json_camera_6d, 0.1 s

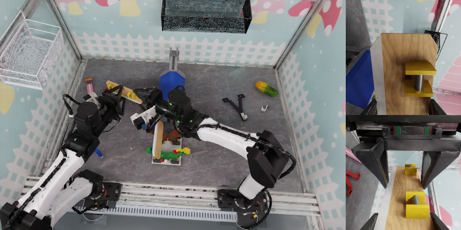R -128 -66 786, -87 -37 33, -3 -62 -78, 56. L -192 -80 799, 39 -72 58, -2 -63 -78, 55. Camera 944, 1 -49 -87
{"right": {"position": [-0.128, -0.066, 0.786], "rotation": [-0.493, 0.692, -0.527, -0.033, -0.621, -0.783], "gripper": 0.056}, "left": {"position": [-0.192, -0.080, 0.799], "rotation": [-0.922, -0.288, 0.259, -0.021, -0.631, -0.776], "gripper": 0.055}}

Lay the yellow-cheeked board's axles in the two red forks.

{"right": {"position": [-0.128, -0.065, 0.786], "rotation": [-0.495, 0.691, -0.527, -0.036, -0.622, -0.782], "gripper": 0.015}, "left": {"position": [-0.192, -0.080, 0.799], "rotation": [-0.921, -0.290, 0.260, -0.022, -0.628, -0.778], "gripper": 0.093}}
